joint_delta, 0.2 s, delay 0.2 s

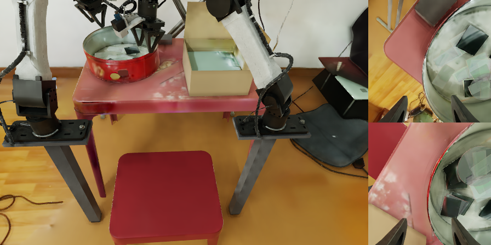R joints 49 134 130 -85 -11 -79, 273 56 122, -14 13 -98, 78 62 -3, 58. L joints -7 125 115 -73 7 39, 445 238 126, 11 -13 -99, -72 -69 1, 57. Camera -457 0 516, 69 -8 -72, -7 -100 4

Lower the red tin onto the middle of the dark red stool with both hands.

R501492470539500501501 L498502485528495500501
